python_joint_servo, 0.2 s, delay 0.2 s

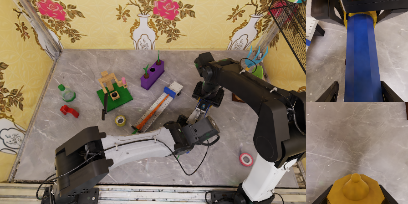R joints 17 113 86 -58 9 45, 380 -216 78, 13 -12 -98, -47 -88 5, 62. L joints -68 121 86 -20 -25 -29, 267 -149 85, 60 -31 -74, -49 -87 -3, 63. Camera 10 -9 726, 49 3 -87, 2 -100 -2
right.servo_j([0.291, 1.971, 1.505, -1.021, 0.152, 0.782])
right.gripper.move(0.062)
left.servo_j([-1.184, 2.106, 1.508, -0.354, -0.441, -0.508])
left.gripper.move(0.063)

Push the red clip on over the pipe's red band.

right.servo_j([0.279, 1.970, 1.503, -0.998, 0.156, 0.782])
right.gripper.move(0.021)
left.servo_j([-1.138, 1.871, 1.401, -0.437, -0.359, -0.471])
left.gripper.move(0.064)
